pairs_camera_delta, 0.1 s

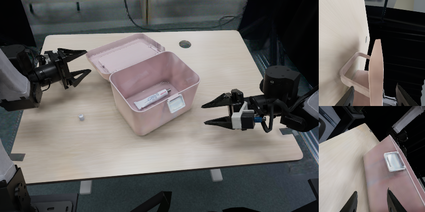R 130 23 602, -98 16 10, -18 -96 -23, 41. L -234 -137 701, 78 -42 47, 1 -74 -67, 62. Camera 566, 4 -61 -79

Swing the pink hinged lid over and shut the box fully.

R: position x=+0 y=-5 z=+3 rotation rx=-2.1 ry=+1.6 rz=+1.9 grip=+1 | L: position x=+12 y=-9 z=+4 rotation rx=+0.0 ry=+2.0 rz=-1.5 grip=+1
